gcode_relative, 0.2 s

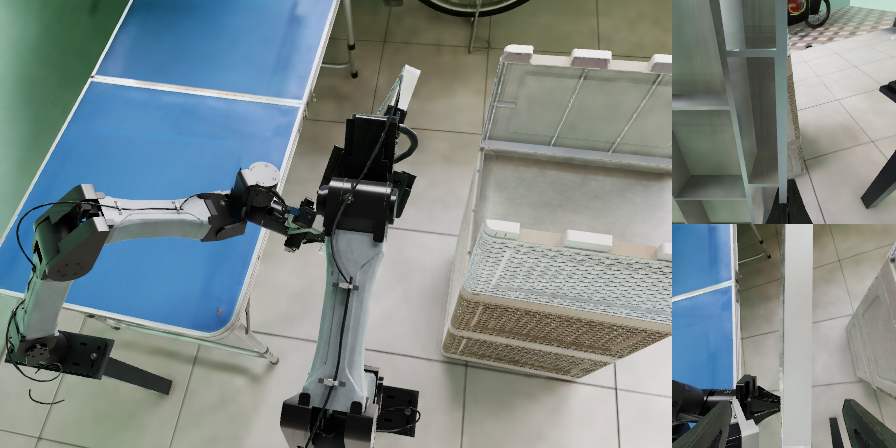R 311 -287 292, 62 12 -78, -14 -96 -26, 81. L 275 -228 101, -15 -94 -30, -97 20 -16, 2. Camera -91 -370 976, 41 15 -90, 17 -98 -9

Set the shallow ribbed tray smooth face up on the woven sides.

T1 G91 G1 X3.1 Y2.1 Z-10.0 A0.1 B0.8 C0.4 S80.2
T2 G91 G1 X0.0 Y0.0 Z0.0 A0.0 B0.0 C0.0 S0.0
